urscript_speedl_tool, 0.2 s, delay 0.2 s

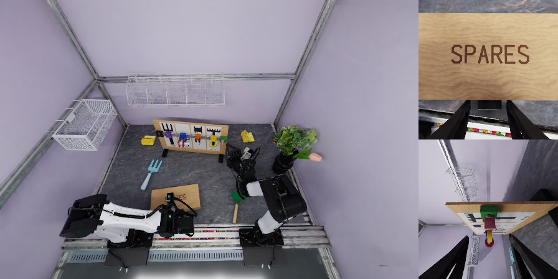R 94 711 514, -42 0 91, 0 100 0, 66. L -175 849 217, -7 87 49, 99 0 15, 57. Camera 886, -1 77 63, 100 1 0

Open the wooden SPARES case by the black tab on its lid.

speedl(in_tool([0.000, 0.000, 0.000, 0.00, 0.00, 0.00]), a=5) # right
rq_move(74) # right
speedl(in_tool([-0.002, 0.000, 0.001, 0.00, 0.03, -0.02]), a=5) # left
rq_move(127) # left
